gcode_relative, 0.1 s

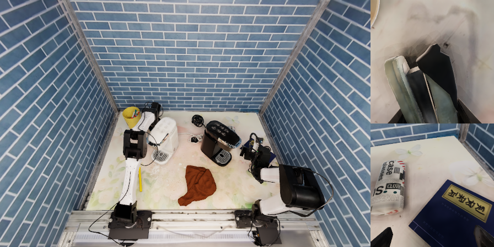R 365 -369 76, 86 -16 -48, -20 -98 -3, 93. L 558 248 23, 27 6 -96, 63 -77 13, 53. Camera -110 57 893, 64 -2 -77, -1 -100 2

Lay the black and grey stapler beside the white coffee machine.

T1 G91 G1 X0.0 Y0.0 Z0.0 A0.0 B0.0 C0.0 S93.2
T2 G91 G1 X0.7 Y-0.8 Z4.6 A0.0 B-0.2 C-0.4 S47.8
